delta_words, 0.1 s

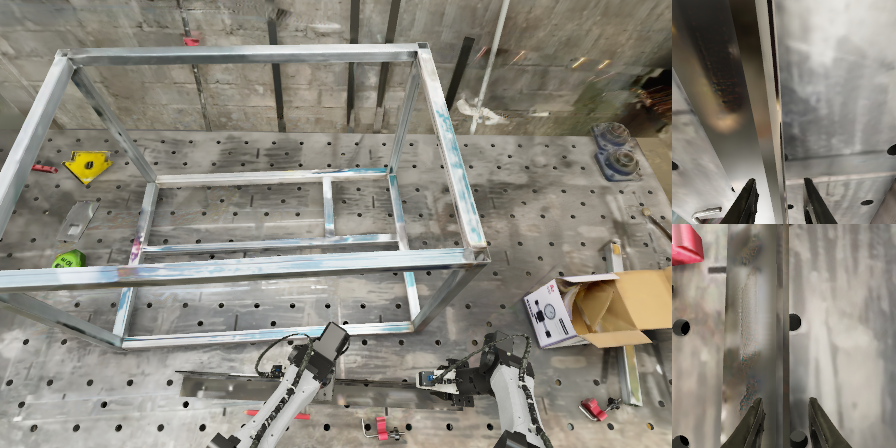R 266 980 90, -50 86 1, 3 0 100, 33. L -9 974 100, 11 99 -1, 9 0 100, 33. Camera 983, 2 87 49, 100 -2 0

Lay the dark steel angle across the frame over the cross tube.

R close 33 L right 0 close 33
